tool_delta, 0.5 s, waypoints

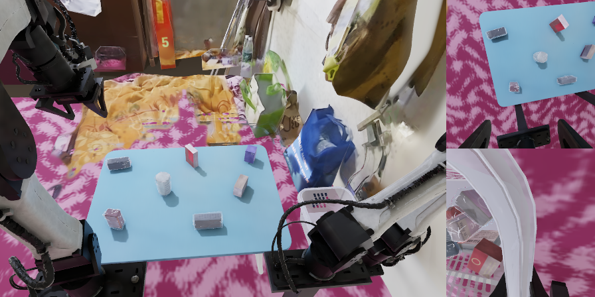R 423 786 351, 0 98 18, 9 18 -98, 15. L -272 340 461, 16 96 23, 99 -15 -3, 70. Camera 670, 3 68 73, 100 -4 0

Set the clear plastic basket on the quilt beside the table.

R486509507499497500485 L500500500500500500501
